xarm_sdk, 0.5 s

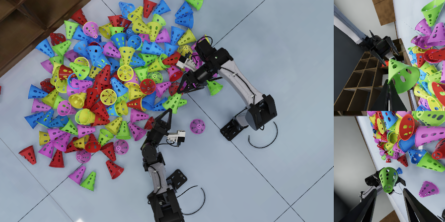R 279 -108 221, 8 88 -46, -24 -43 -87, 57. L 252 -11 217, 31 -95 9, 26 -1 -97, 3. Camera 206 40 1499, 4 -3 -100, -67 -74 0
right.set_servo_cartesian([278.8, -107.6, 220.9, -117.9, 10.5, -10.7])
right.set_gripper_position(530)
left.set_servo_cartesian([251.6, -10.6, 217.1, -84.6, 13.9, -160.8])
left.set_gripper_position(26)

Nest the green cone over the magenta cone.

right.set_servo_cartesian([279.8, -107.9, 221.6, -117.0, 9.7, -10.9])
right.set_gripper_position(540)
left.set_servo_cartesian([253.4, -6.9, 224.1, -83.1, 14.6, -159.0])
left.set_gripper_position(0)
